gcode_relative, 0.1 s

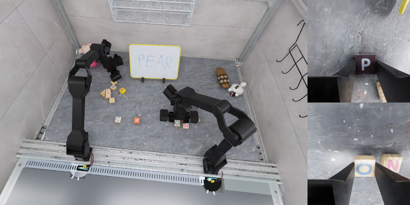R 201 -141 32, -2 -2 -100, 3 -100 2, 26. L 506 244 16, 14 -32 -94, -86 -51 4, 26. Camera -184 -38 819, 53 3 -84, 9 -100 2

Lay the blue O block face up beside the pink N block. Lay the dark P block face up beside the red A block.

T1 G91 G1 X1.3 Y-1.2 Z-4.1 A0.0 B0.0 C0.0 S19.9
T2 G91 G1 X-0.9 Y0.8 Z6.1 A0.0 B0.1 C0.2 S18.6
